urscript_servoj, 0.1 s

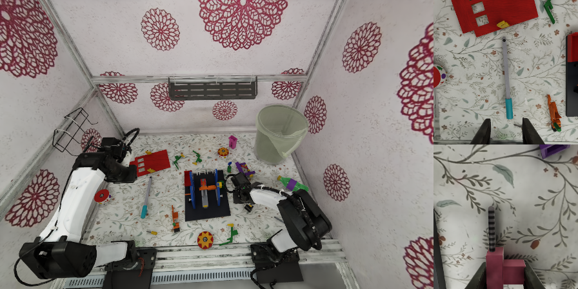R joints 28 87 36 -23 8 27, 256 -194 17, 33 1 -94, 1 -100 -1, 35. L joints 0 76 79 -75 0 -1, 270 303 233, 31 0 -95, 0 -100 0, 30. Camera -116 -46 884, 65 -3 -76, -4 -100 0
servoj([0.4886, 1.5116, 0.6299, -0.4087, 0.1327, 0.4686]) # right
rq_move(160) # right
servoj([-0.0050, 1.3316, 1.3843, -1.3134, 0.0042, -0.0103]) # left
rq_move(174) # left

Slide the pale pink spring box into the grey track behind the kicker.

servoj([0.4867, 1.4275, 0.7039, -0.5679, 0.1323, 0.4664]) # right
rq_move(255) # right
rq_move(175) # left
